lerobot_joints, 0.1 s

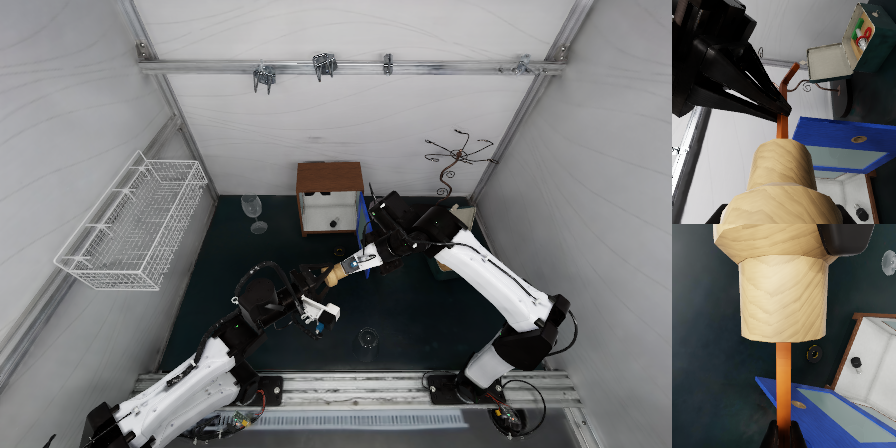R joints 46 94 107 -75 -7 -73, 249 -19 287, 26 43 -87, 80 41 44, 6. L joints -41 41 27 11 14 84, 209 74 281, 58 -81 -4, -11 -3 -99, 54. Camera -130 65 883, 64 -1 -77, -1 -100 1
{"right_j1.pos": 45.5, "right_j2.pos": 93.9, "right_j3.pos": 107.5, "right_j4.pos": -74.8, "right_j5.pos": -7.3, "right_j6.pos": -73.2, "right_grip.pos": 7, "left_j1.pos": -41.1, "left_j2.pos": 41.2, "left_j3.pos": 27.2, "left_j4.pos": 11.5, "left_j5.pos": 13.8, "left_j6.pos": 84.4, "left_grip.pos": 57}

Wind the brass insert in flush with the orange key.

{"right_j1.pos": 44.7, "right_j2.pos": 93.7, "right_j3.pos": 107.2, "right_j4.pos": -75.4, "right_j5.pos": -9.0, "right_j6.pos": -73.9, "right_grip.pos": 0, "left_j1.pos": -41.5, "left_j2.pos": 41.3, "left_j3.pos": 27.9, "left_j4.pos": 10.5, "left_j5.pos": 14.0, "left_j6.pos": 82.2, "left_grip.pos": 13}
